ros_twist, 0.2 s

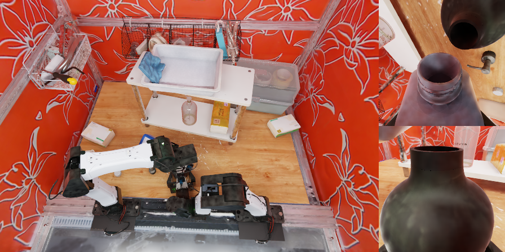R 158 40 50, 98 18 -7, 18 -98 1, 75. L 184 102 186, 59 20 -78, -78 39 -49, 64. Camera -173 -21 932, 55 3 -84, 5 -100 0

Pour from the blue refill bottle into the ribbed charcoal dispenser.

right_twist: {linear: {x: 0.000, y: 0.000, z: 0.000}, angular: {x: 0.00, y: 0.00, z: 0.00}}
right_gripper: {position: 0.034}
left_twist: {linear: {x: 0.000, y: 0.000, z: 0.000}, angular: {x: -0.01, y: -0.01, z: 0.00}}
left_gripper: {position: 0.024}
